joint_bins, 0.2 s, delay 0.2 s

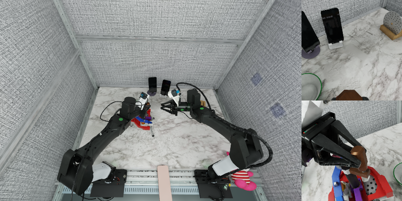R joints 23 92 64 6 -56 -3, 339 -8 261, 15 96 -22, 94 -21 -26, 24. L joints -25 75 53 -3 14 6, 357 87 248, 69 -60 -40, -65 -76 1, 22. Camera -100 82 882, 62 -2 -79, 0 -100 2

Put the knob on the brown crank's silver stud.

128 128 128 128 128 128 62 128 129 124 133 128 128 0
